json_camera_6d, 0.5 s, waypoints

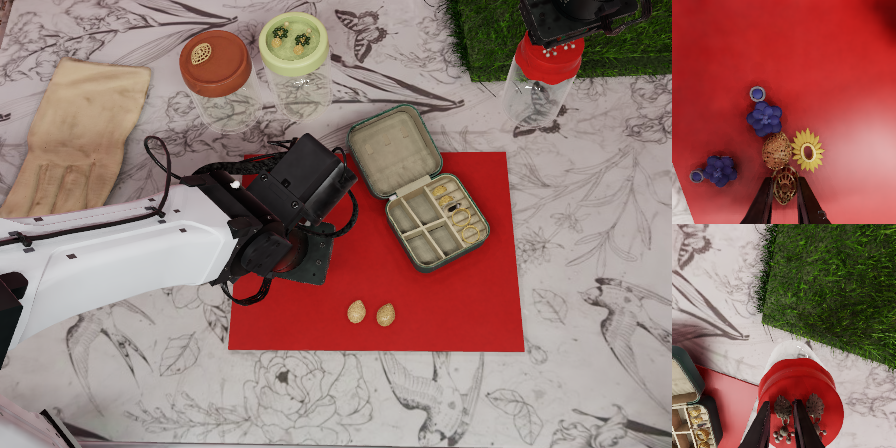R 225 -208 694, -6 10 99, 94 -33 9, 18. L -46 31 752, 12 10 99, 97 20 -14, 18. Camera 720, -6 -39 -92
{"right": {"position": [0.225, -0.208, 0.694], "rotation": [-0.335, -0.939, 0.078, 0.940, -0.328, 0.091], "gripper": 0.018}, "left": {"position": [-0.046, 0.031, 0.752], "rotation": [0.215, -0.974, 0.069, 0.969, 0.204, -0.139], "gripper": 0.018}}

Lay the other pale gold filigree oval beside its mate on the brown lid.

{"right": {"position": [0.225, -0.208, 0.694], "rotation": [-0.335, -0.939, 0.077, 0.940, -0.328, 0.091], "gripper": 0.018}, "left": {"position": [-0.054, 0.030, 0.726], "rotation": [0.195, -0.981, 0.012, 0.964, 0.189, -0.185], "gripper": 0.016}}
